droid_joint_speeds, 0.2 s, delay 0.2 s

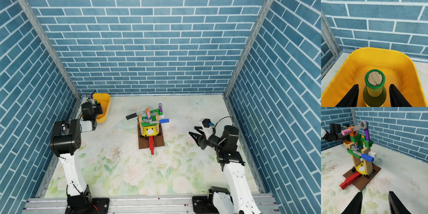R joints -9 51 32 -7 -52 -19, 285 -219 227, 68 68 -27, 70 -71 -2, 40. L joints 7 127 71 38 -2 -2, 592 386 89, 94 16 -31, 17 -99 2, 47. Camera -126 -45 914, 64 -1 -77, -2 -100 0

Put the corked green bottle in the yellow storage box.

[0.00, 0.00, 0.00, 0.00, 0.00, 0.00, 0.55, 0.00, -0.32, -0.13, -0.19, 0.00, 0.00, 0.48]
